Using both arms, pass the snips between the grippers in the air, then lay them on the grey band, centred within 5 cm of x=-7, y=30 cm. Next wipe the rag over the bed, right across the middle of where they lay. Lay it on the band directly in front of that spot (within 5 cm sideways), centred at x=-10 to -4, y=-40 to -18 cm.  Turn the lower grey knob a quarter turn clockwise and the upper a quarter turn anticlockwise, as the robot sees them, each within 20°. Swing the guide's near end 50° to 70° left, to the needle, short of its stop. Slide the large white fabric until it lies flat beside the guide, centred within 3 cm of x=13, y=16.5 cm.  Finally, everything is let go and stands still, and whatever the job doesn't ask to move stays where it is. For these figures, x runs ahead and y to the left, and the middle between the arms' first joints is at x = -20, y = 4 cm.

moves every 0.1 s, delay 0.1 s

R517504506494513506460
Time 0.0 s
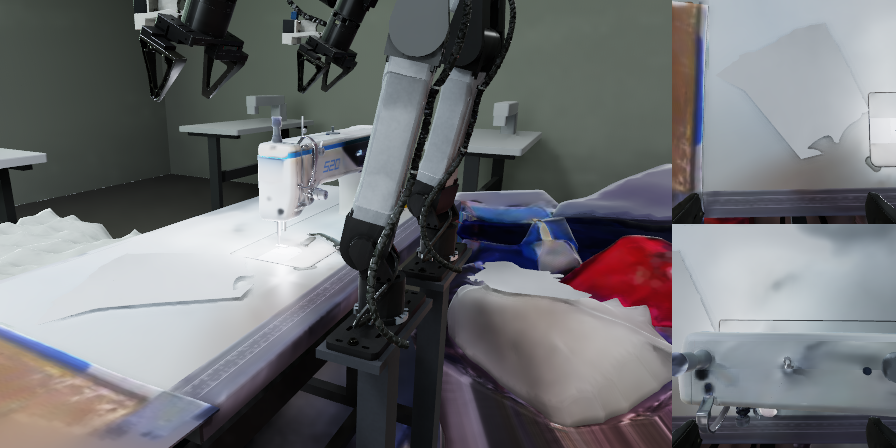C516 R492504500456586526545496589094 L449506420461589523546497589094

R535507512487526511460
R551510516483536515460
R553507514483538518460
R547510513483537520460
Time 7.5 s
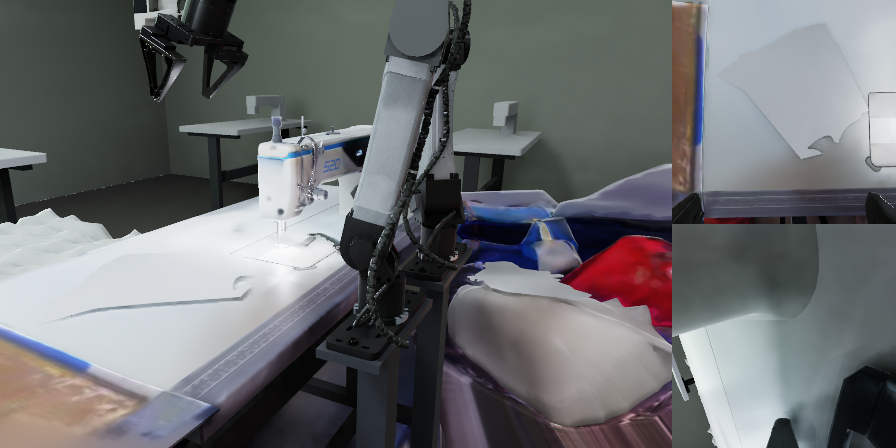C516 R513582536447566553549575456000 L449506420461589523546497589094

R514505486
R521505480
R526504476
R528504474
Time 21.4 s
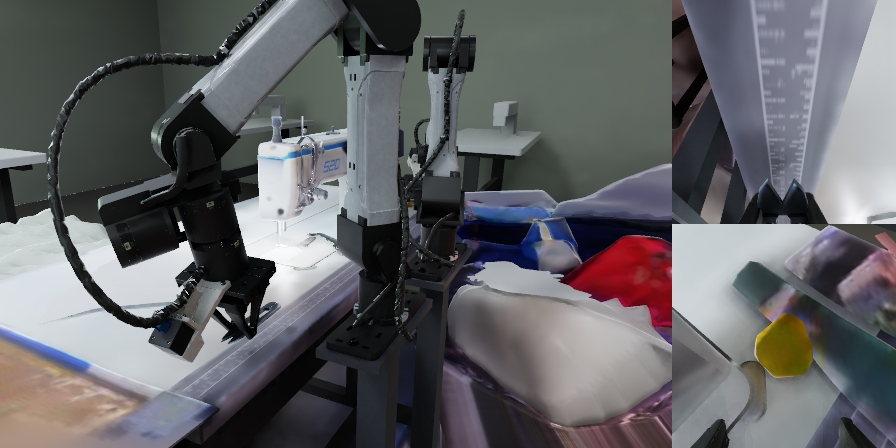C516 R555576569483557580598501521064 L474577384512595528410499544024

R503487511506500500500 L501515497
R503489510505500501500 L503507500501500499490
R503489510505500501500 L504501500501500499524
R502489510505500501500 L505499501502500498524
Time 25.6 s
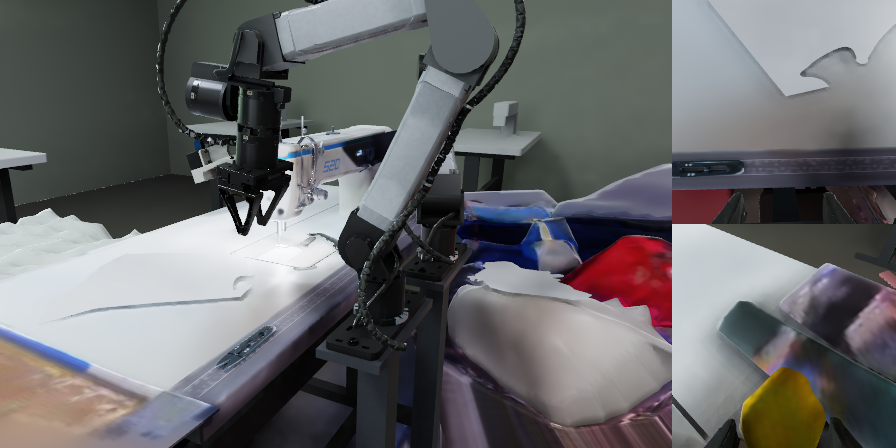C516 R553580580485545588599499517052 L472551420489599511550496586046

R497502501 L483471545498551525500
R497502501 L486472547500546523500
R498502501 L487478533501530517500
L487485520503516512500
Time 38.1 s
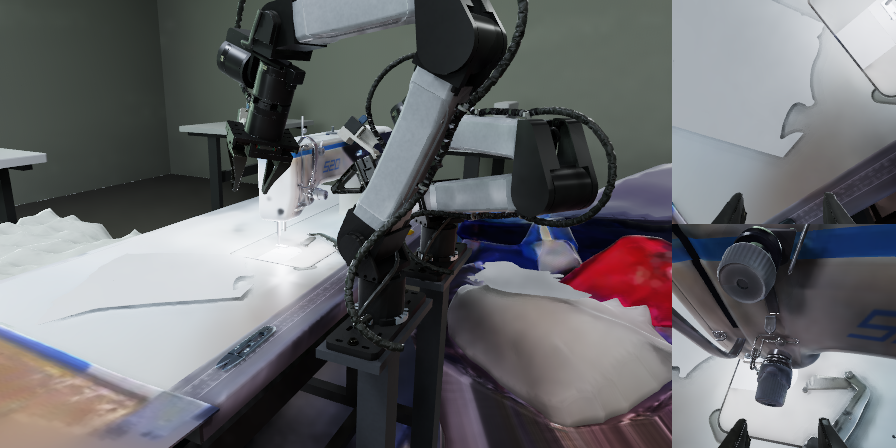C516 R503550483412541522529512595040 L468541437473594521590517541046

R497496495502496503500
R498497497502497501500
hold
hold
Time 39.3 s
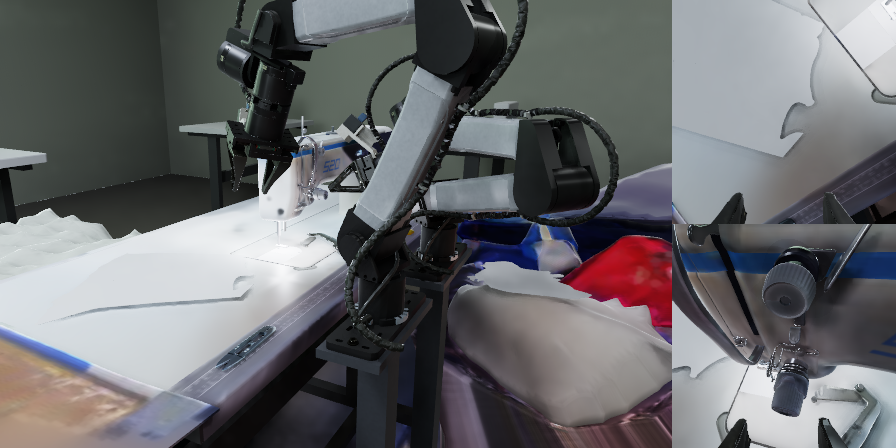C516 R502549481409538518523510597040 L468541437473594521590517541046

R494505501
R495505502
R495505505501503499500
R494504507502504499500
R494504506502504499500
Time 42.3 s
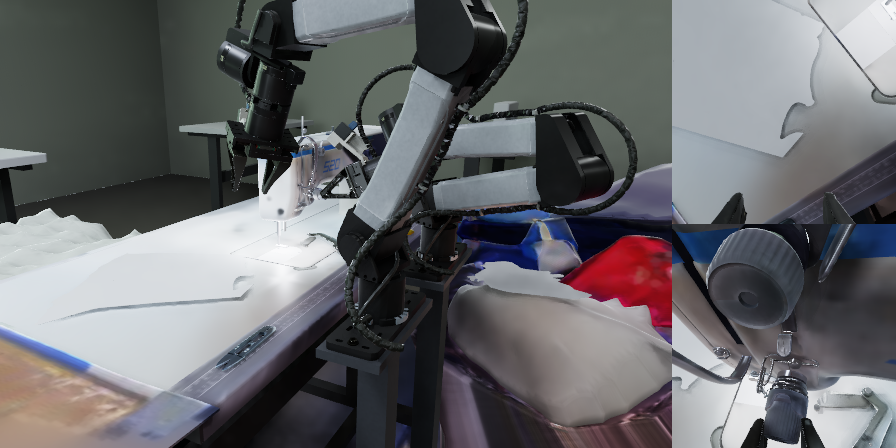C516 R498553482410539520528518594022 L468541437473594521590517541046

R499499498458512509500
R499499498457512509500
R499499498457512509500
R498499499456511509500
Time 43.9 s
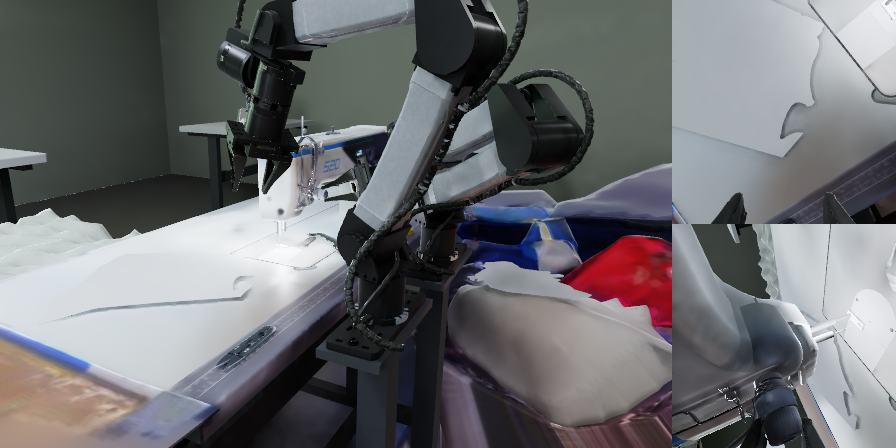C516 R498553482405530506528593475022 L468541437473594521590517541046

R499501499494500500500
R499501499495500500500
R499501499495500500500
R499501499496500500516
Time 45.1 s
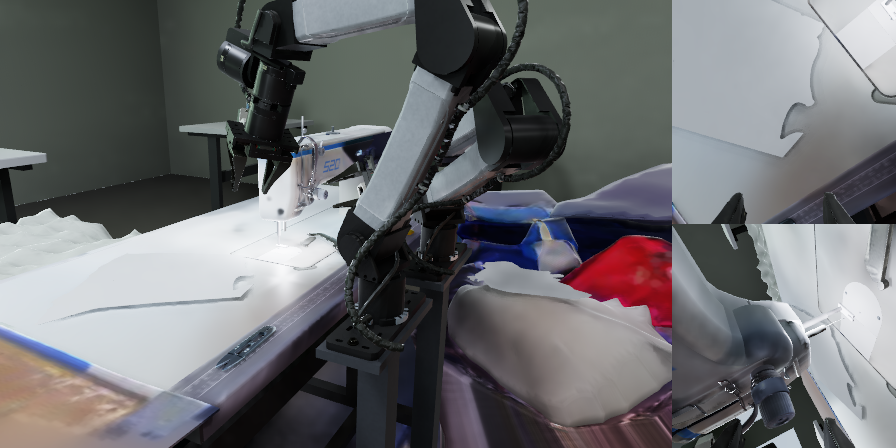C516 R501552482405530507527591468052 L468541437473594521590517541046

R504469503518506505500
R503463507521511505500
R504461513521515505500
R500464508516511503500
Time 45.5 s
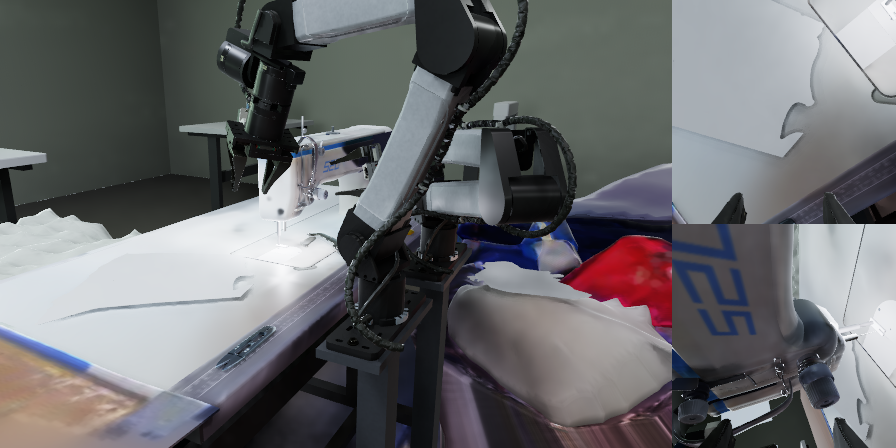C516 R503544483404522519520597486057 L468541437473594521590517541046

R497467501511505502500
R497476500507503501500
R500484503505503501500
R502490505504504500500
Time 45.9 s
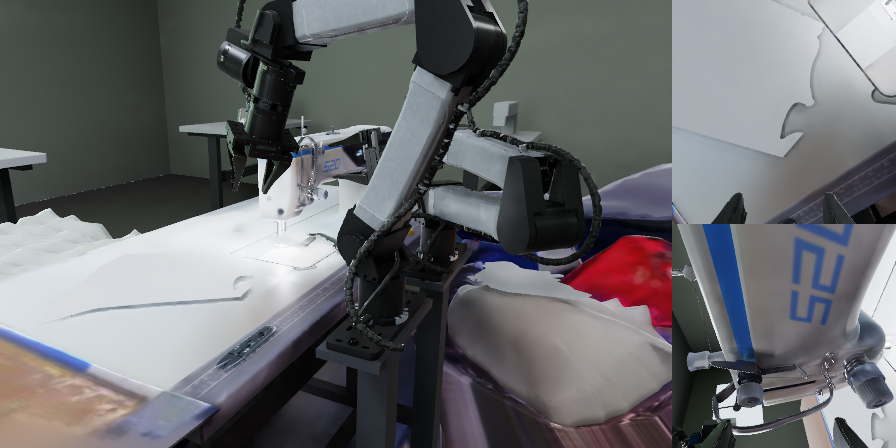C516 R501536482404518523517598494057 L468541437473594521590517541046

R502491504504503500500
R502492504505503500500
R502492503504503500500
R501493502504502500500
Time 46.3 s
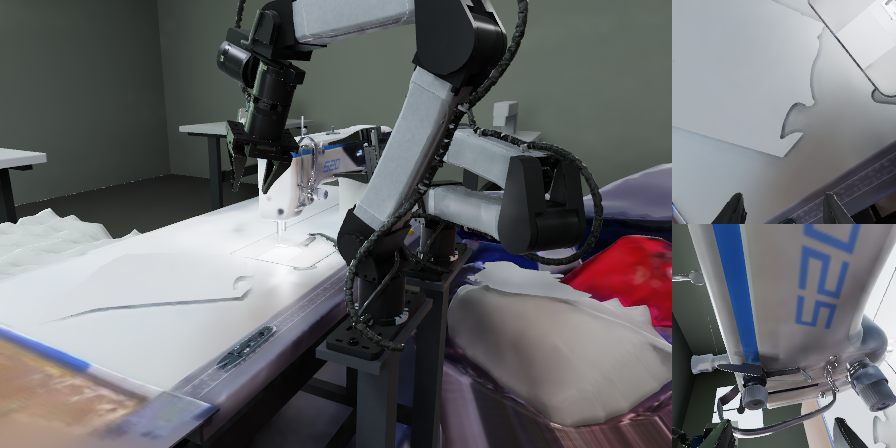C516 R501536483405518525517598495057 L468541437473594521590517541046

R501495501503501500500
R501498501
hold
hold
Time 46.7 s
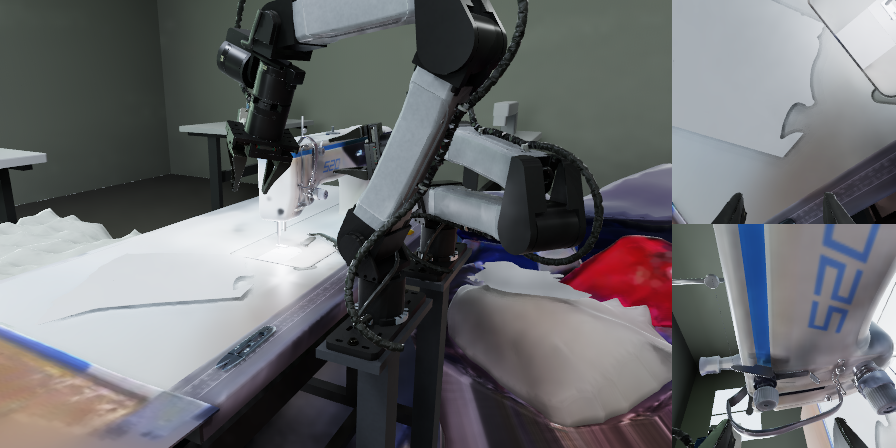C516 R502534483405518526517598496057 L468541437473594521590517541046

hold
R496499500
R493498501
R490496502
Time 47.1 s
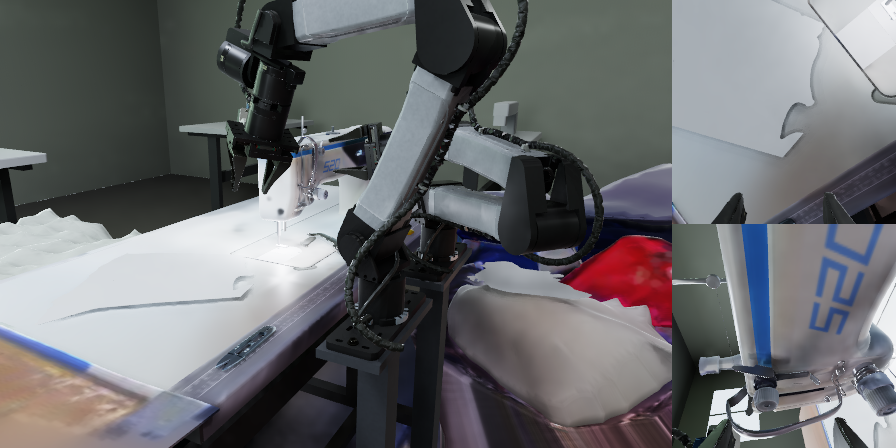C516 R501534483405518526518598498057 L468541437473594521590517541046

R490497505
R492498507498502500500
R492497508498503501500
R492496507498503501500
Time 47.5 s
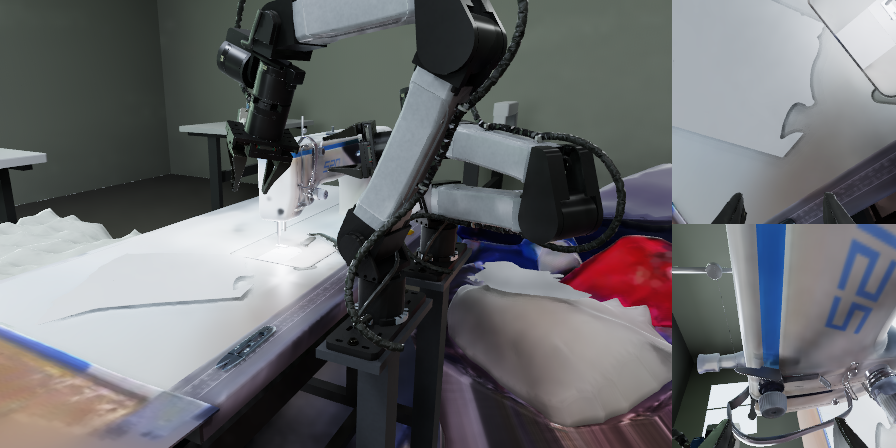C516 R499533483405518525518598499057 L468541437473594521590517541046

R491496505
R494498506498502501500
R497498505
R499499505
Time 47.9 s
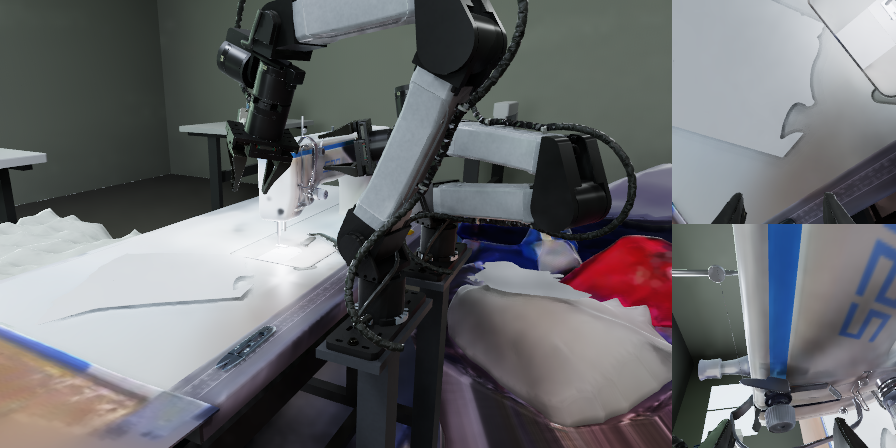C516 R497532483405517525518598499057 L468541437473594521590517541046

R499500503
R498501502
R499501502
R499502502
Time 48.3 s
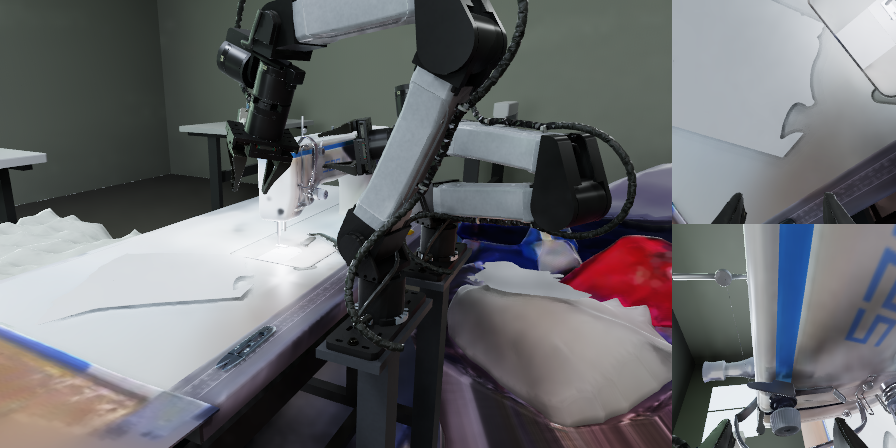C516 R497532484405517526517599500057 L468541437473594521590517541046

R499502501
R499502500
hold
R500502500
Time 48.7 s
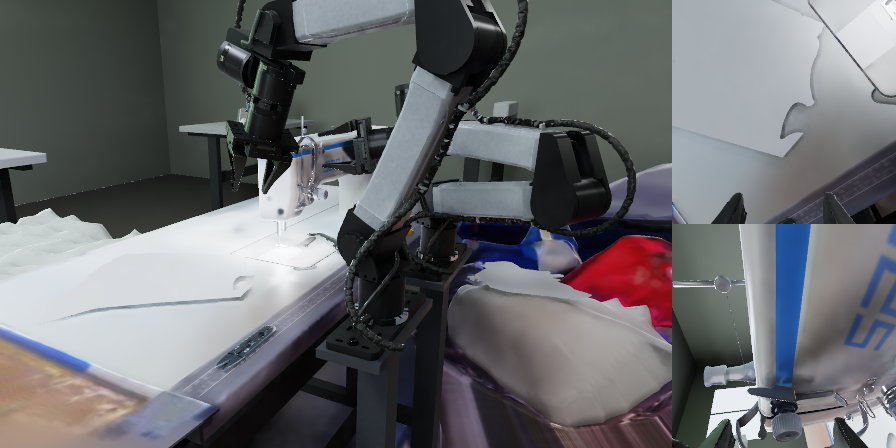C516 R496532485405517526517599498057 L468541437473594521590517541046

R500502500
R500502499
R500502499
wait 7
R500501500500500499460
R500501500500500500460
R500501500500500500473
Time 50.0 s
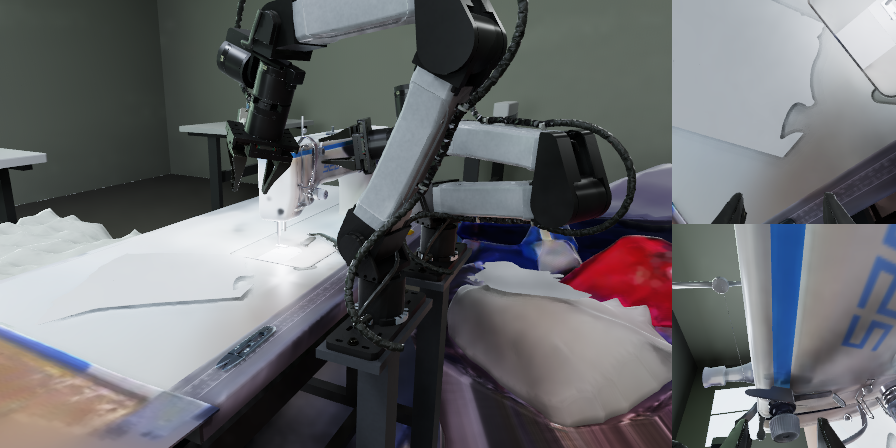C516 R496532485405517526517599498028 L468541437473594521590517541046

R500501500500500500494
R500500500500500500495
R500500500500500500495
hold
R500500500511499496506
R500501500522498492500
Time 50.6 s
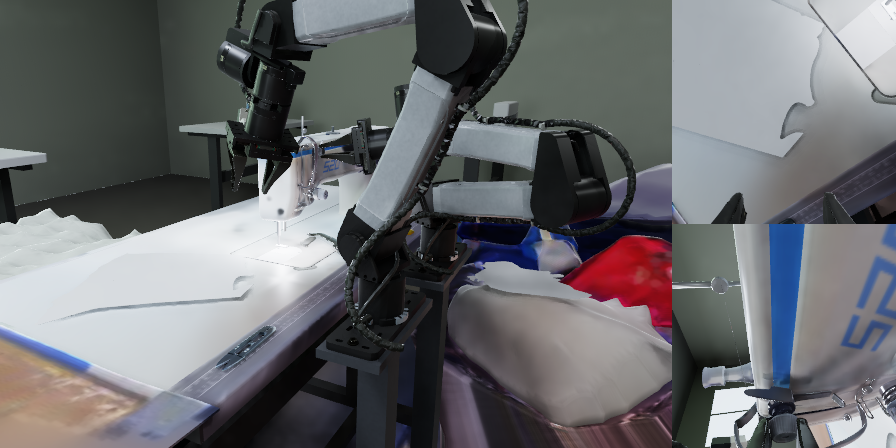C516 R496532485405517526517599498017 L468541437473594521590517541046

R500500500532497489500
R500501500537496487500
R500500500539495486500
R500501500540495486500
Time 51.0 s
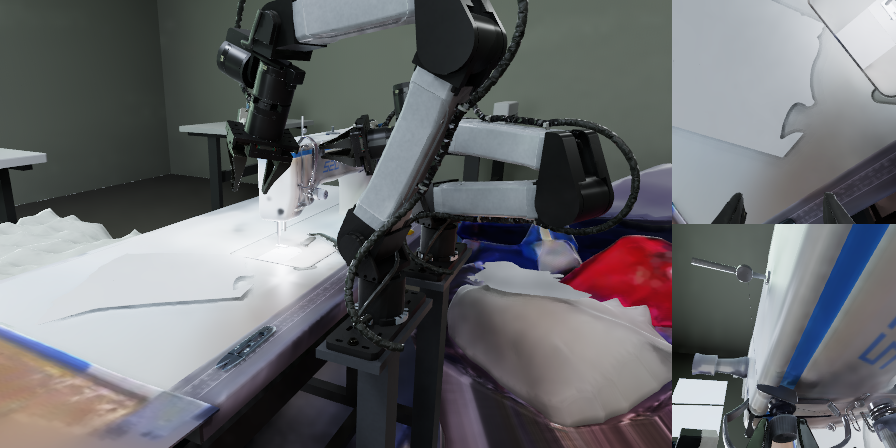C516 R496532485406518529526593525017 L468541437473594521590517541046

R500500500541495485500
R500500501541495485500
R501500501541494485500
R501500500541494485500
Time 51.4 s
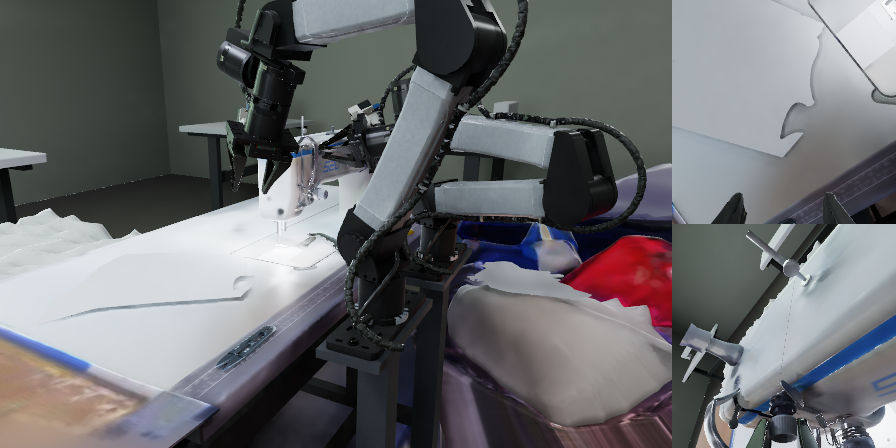C516 R496532485407520532535573558017 L468541437473594521590517541046

R500500500541494484500
R500500500540494484500
R501500500540494484500
R501500500540493484500
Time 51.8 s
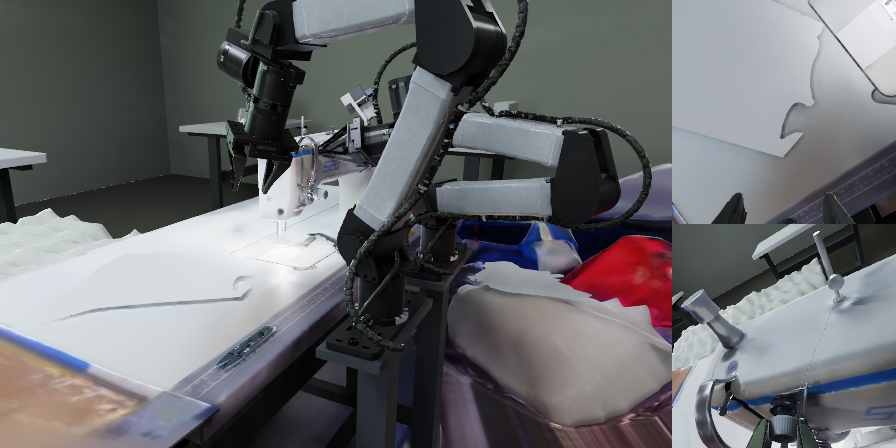C516 R496532485408521535540540582017 L468541437473594521590517541046

R501500500540493483500
R501500500540493483500
R501500500529495487500
R501500500517497492500
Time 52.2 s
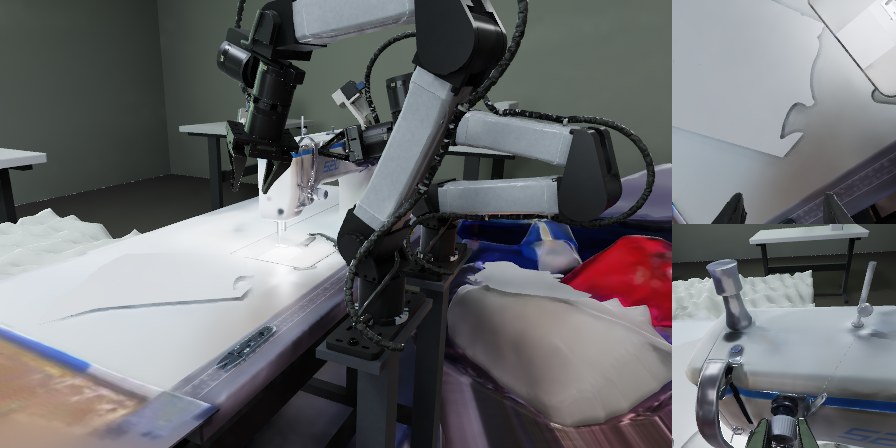C516 R496532485410521537538501593017 L468541437473594521590517541046

R501500500508498495500
R501500499504499497500
R501500499502499498500
hold
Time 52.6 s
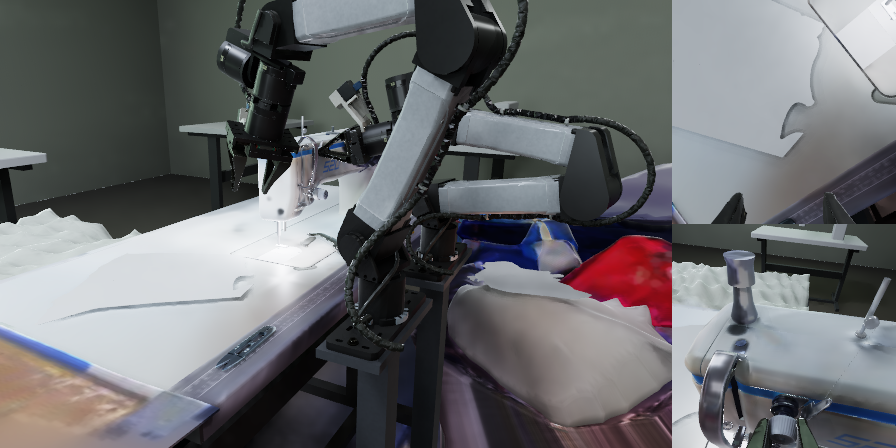C516 R496532485410521537536489593017 L468541437473594521590517541046

hold
hold
hold
R501500499498500499514
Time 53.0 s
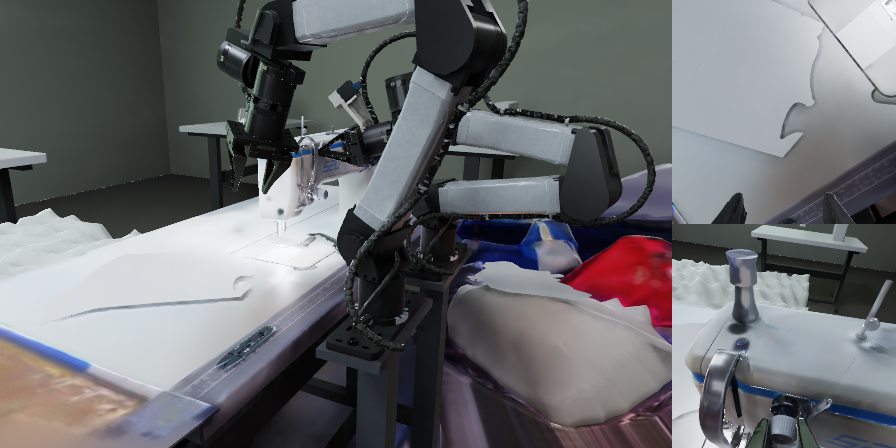C516 R496532485410521537535488593017 L468541437473594521590517541046

R501500499498500499509
R508499495498499499505
R514497492498497500500
R520488498497502500500
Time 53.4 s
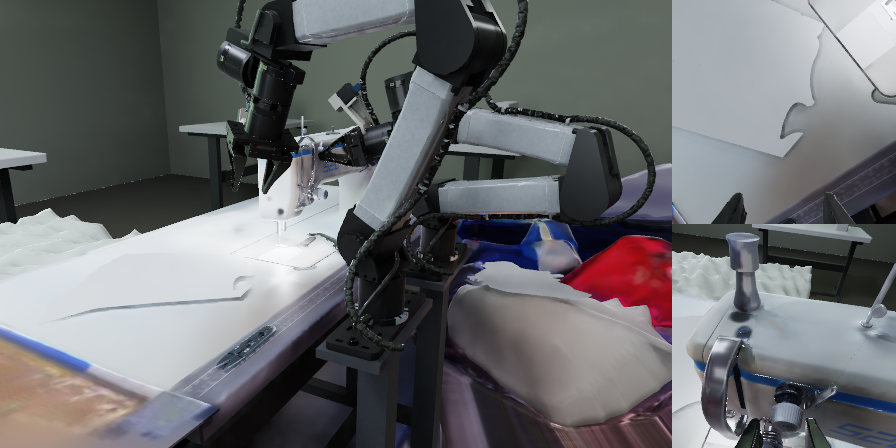C516 R498534485410526537535489593027 L468541437473594521590517541046

R521481504496505499500
R522468520492515496500
R523461535488525493500
R523458545485530491500 L517505512497514505460
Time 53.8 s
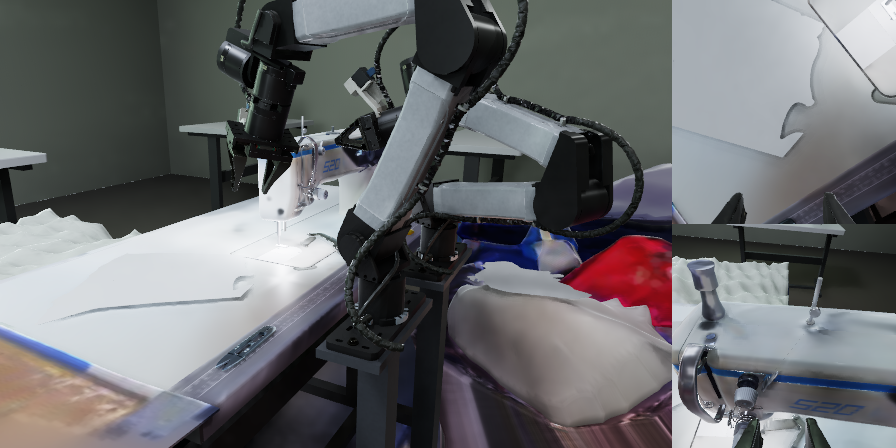C516 R506525489417529548548491588027 L468541437473594521590517541046

R525459551485534491500 L533510523494527510460
R523460555487534494500 L548515532491538513475
R520460557490532496500 L549515532491539515500
R514460559493528498500 L542515534491538516500
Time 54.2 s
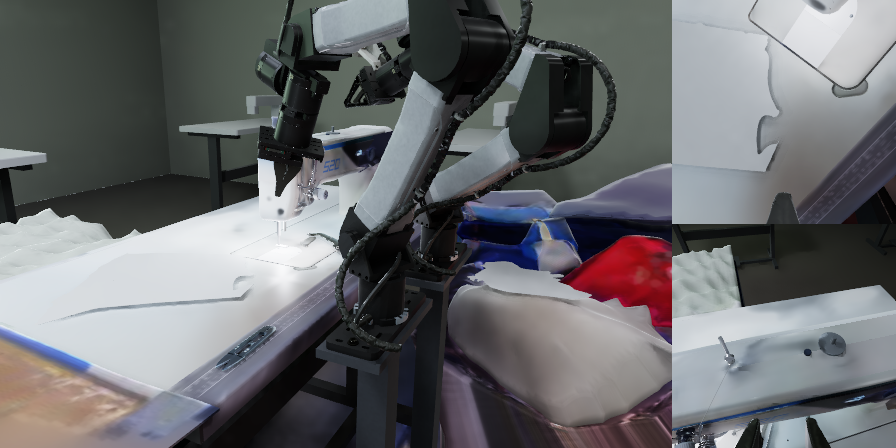C516 R511508504437544565570496571027 L481545445474593525597524511000

R510458561495525499500 L538517536491538516500
R506471541498516501500 L534519541491539517500
R504484521500509502500 L532522546490539517500
R504497504500504502500 L528525549490539517500
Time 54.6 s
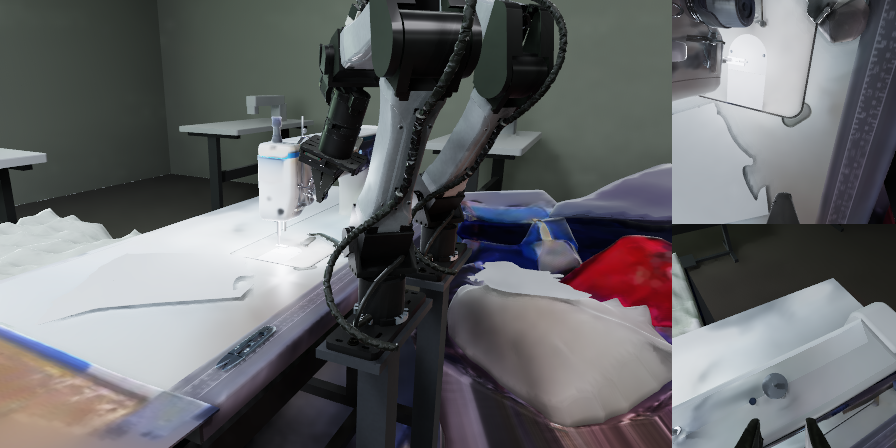C516 R512498521453551572583497556027 L497551458474593528587535465000

R503494500502503503500 L525526551491539517500
R502494501502503503500 L522523556492542518500
R502494502502503503500 L523518562493545519500
R502494502502502504500 L524517562493542517500
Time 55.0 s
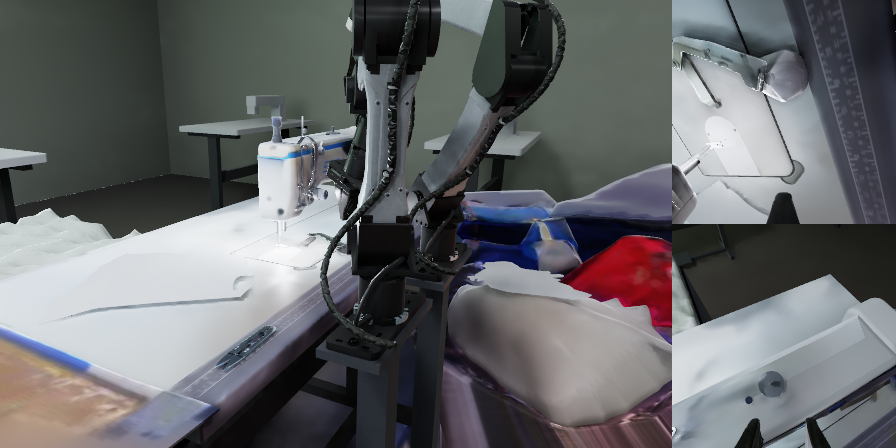C516 R513498521454551573584497555027 L508562471473593525558536427000

R501494501502502504500 L525519557492537514500
R500494501502502503500 L516513537495524510500
R500496502502501502500 L507505519498513507500
R499498503 L500498506500506504500
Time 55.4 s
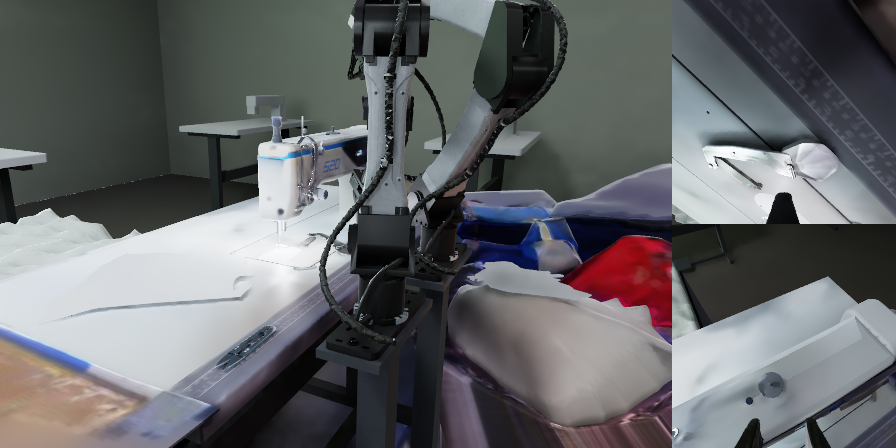C516 R514497521455550574585498553027 L516569486472592527526534410000

R499500503 L499496503500503503500
R499501502 L499496503501502503500
R500502501 L499496503
R500503500 L500497503
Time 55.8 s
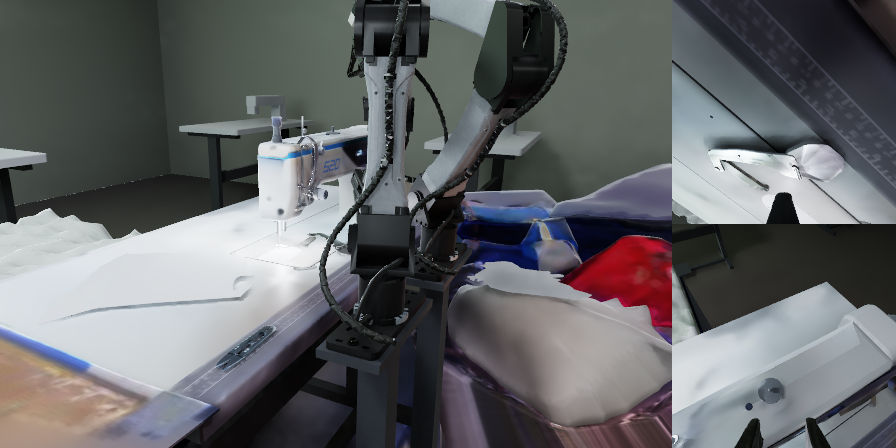C516 R513496521454548575585498553027 L516569487471592527522534409000

R500503500 L500497502
R500502500 L501498502
hold
hold
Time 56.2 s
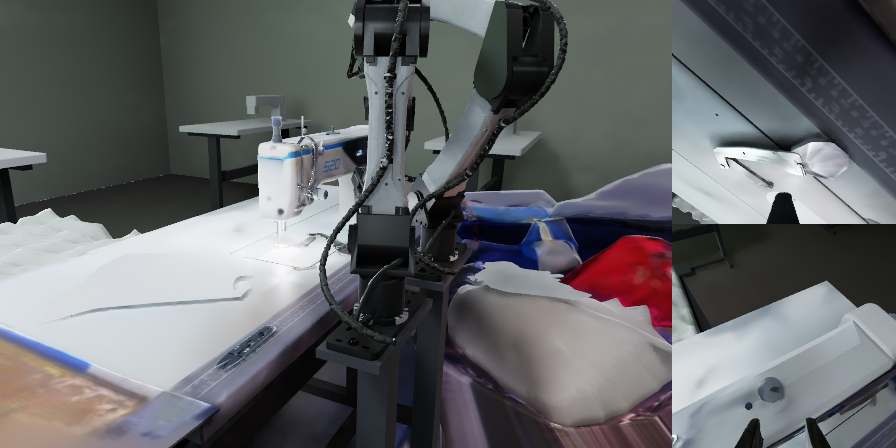C516 R513496522454548575585498553027 L516568488470591528521535409000

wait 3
L499511507
L498521513
L498531518
L497536519
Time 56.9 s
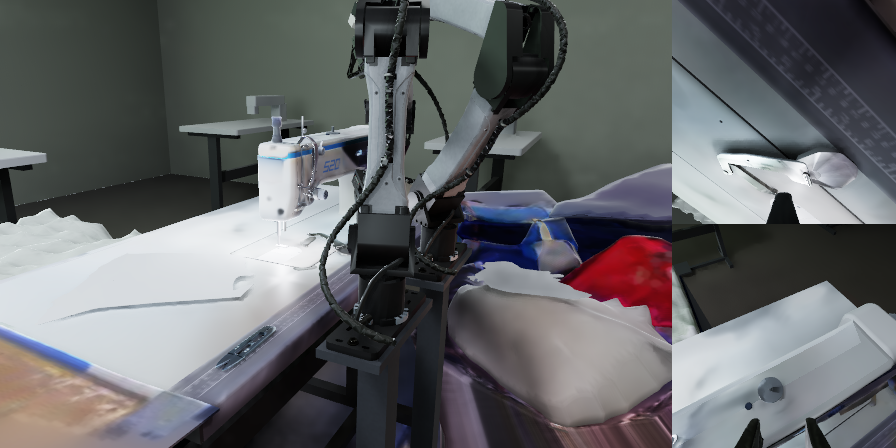C516 R513496522454548575585498553027 L516571490470591529521536409000

L498531515
L498525511
L497515506
L497510502
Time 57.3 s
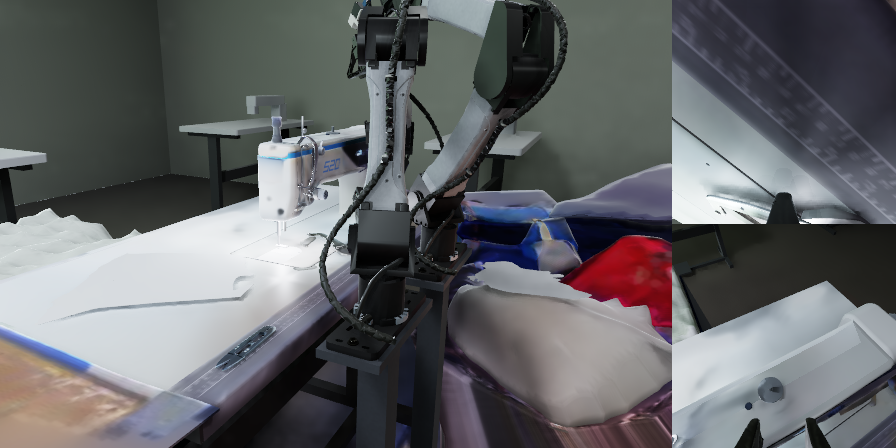C516 R513496522454548575585498553027 L517580494470591529520536409000

L490509487501498499500
L483509475503497500500
L477508466506495500500
L475501468511495501500
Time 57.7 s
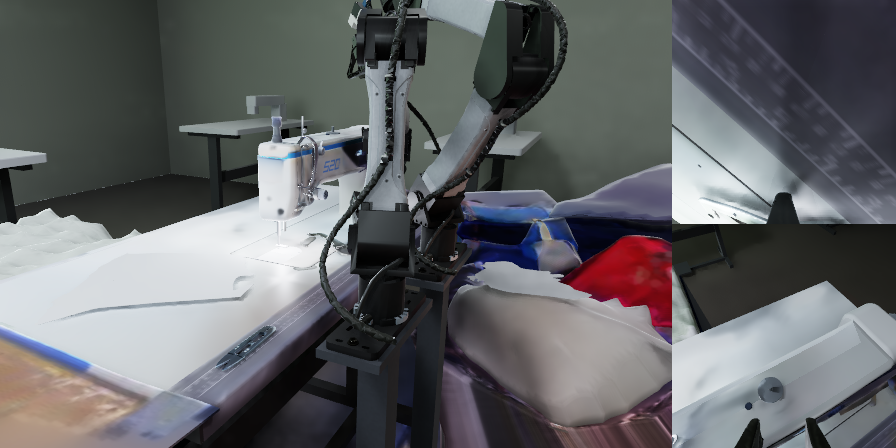C516 R513496522454548575585498553027 L514582492470590532521539410000

L472501473514494501500
L471501477516494500500
L468501481518494499500
L468501484519495498500
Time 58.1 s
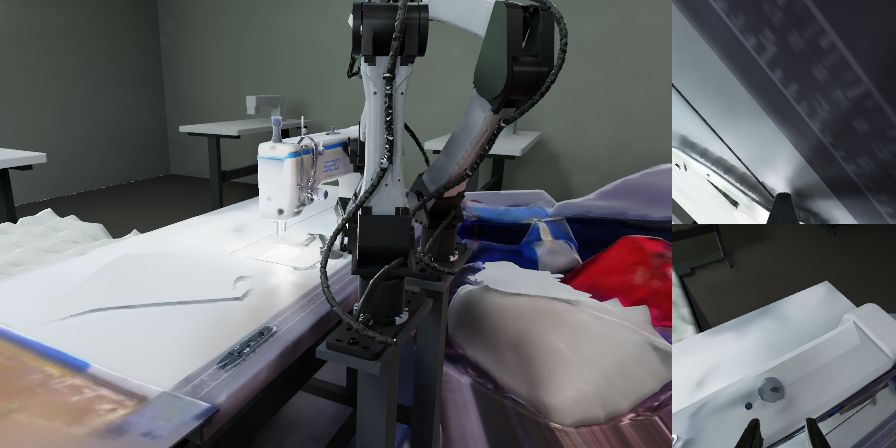C516 R513496522454548575585498553027 L505581483467585542527551418000

L469501489518497497500
L473500494516499497500
L481500497512501497500
L486500498509502498500
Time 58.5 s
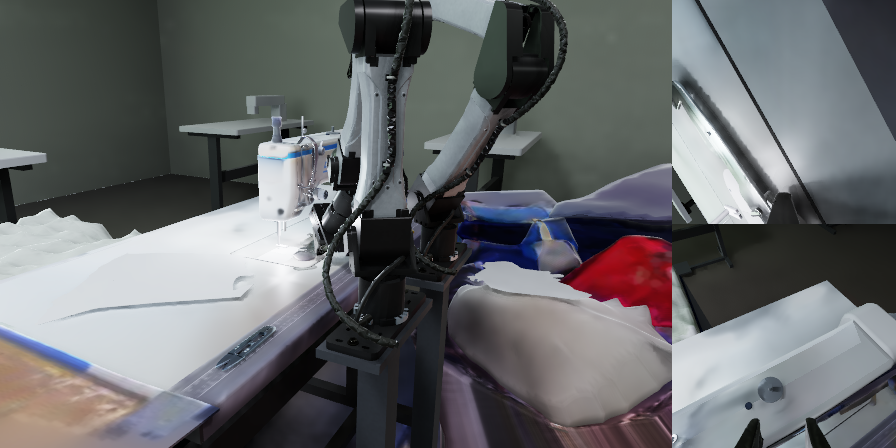C516 R513496521454548575585498553027 L494581479465577553534563430000

L490501499507503498500
L490501499506502498500
L492502499505502498500
L495504498504502498500
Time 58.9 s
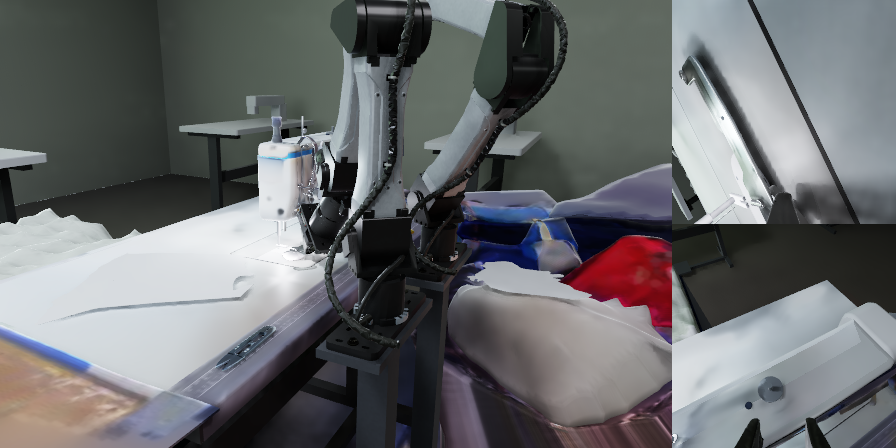C516 R513496521454549575585498553027 L489580479465573558534568435000

L496506496502502498500
L495507496501502498500
L494507496500502498500
L496507496500502498500
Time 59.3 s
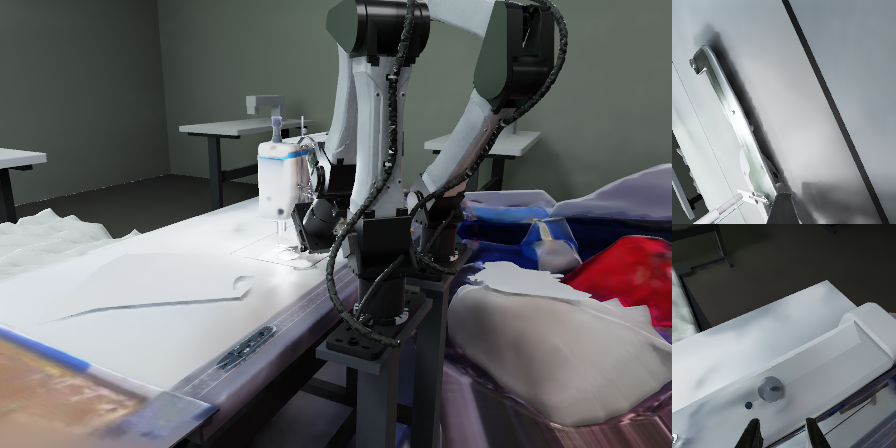C516 R513496521454549575585498553027 L486580479465572560534570437000

L499506496500502498500
L502505497
L502505497
L502505497
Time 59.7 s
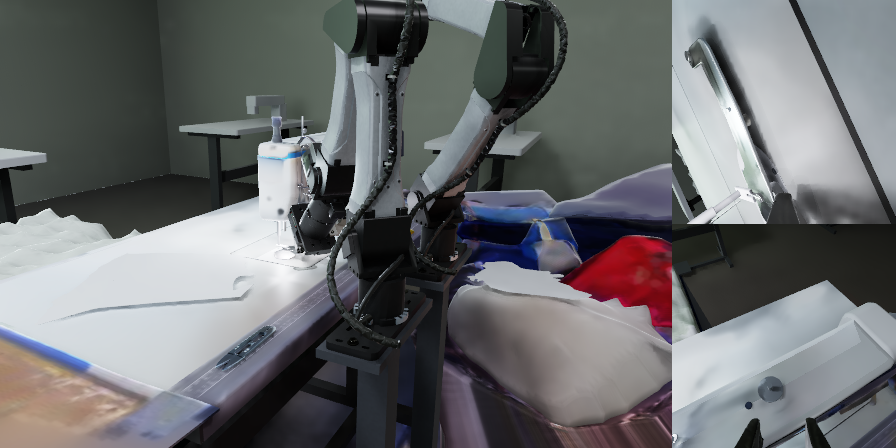C516 R513496521454549575585498553027 L485580479466572560534569437000

L502505497
L502505497
L502505496
L502503498
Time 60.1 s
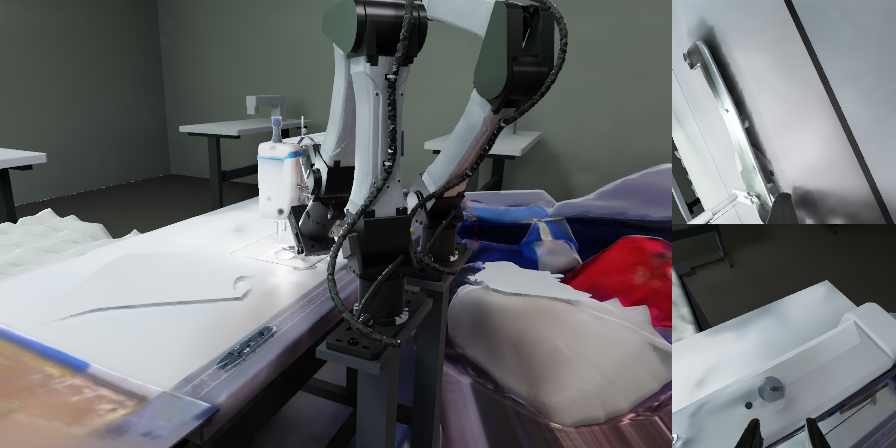C516 R513496521454549575585498553027 L486581479467572561534569437000

hold
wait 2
L509497491498499499500
L518493482497498499500
L520487468495492494500
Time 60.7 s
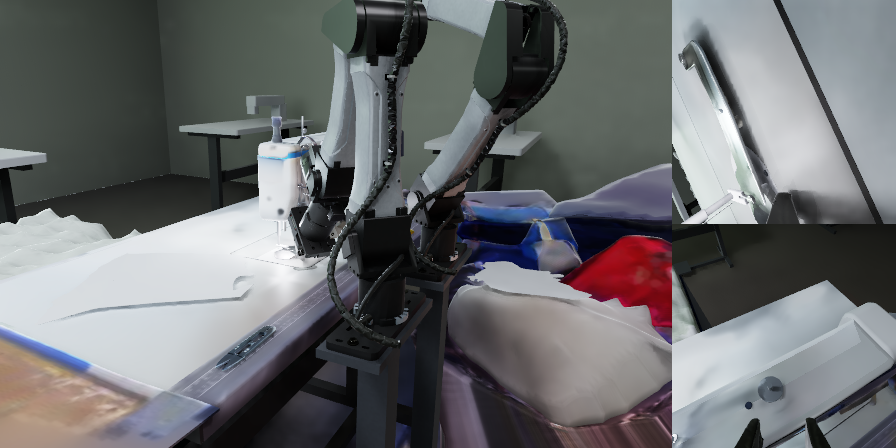C516 R513496521454549575585498553027 L487581477468573561535569436000

L516482460495486489500
L504479451494476481500
L498483441491470475500
L492482436490465470500
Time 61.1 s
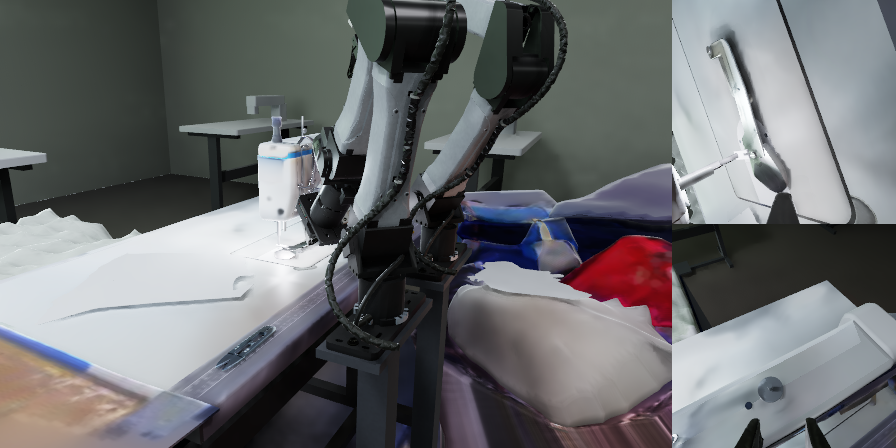C516 R513496521454548575585498553027 L490572468468575558548566442000

L492475438492463468500
L491470444497461468540
L490469449500459468540
L484472460503457472526
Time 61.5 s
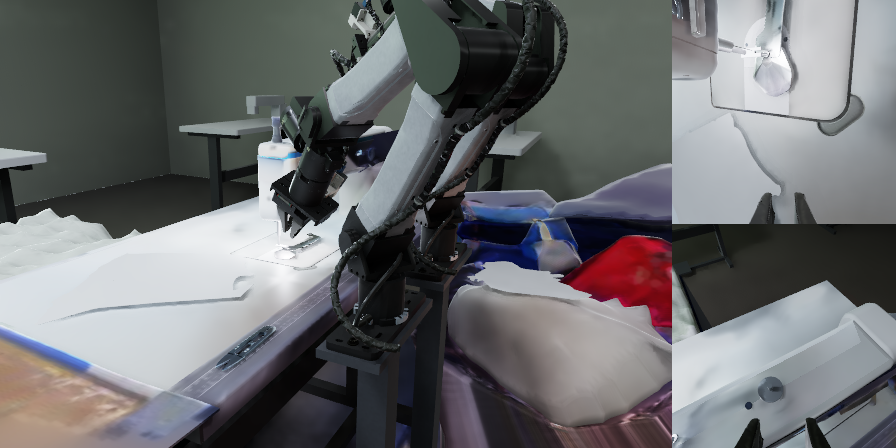C516 R513496521454548575585498553027 L481562452468584544582548468027

L479473469506455475500
L475476479509454479500
L471477484510452482500
L469476487511452485500
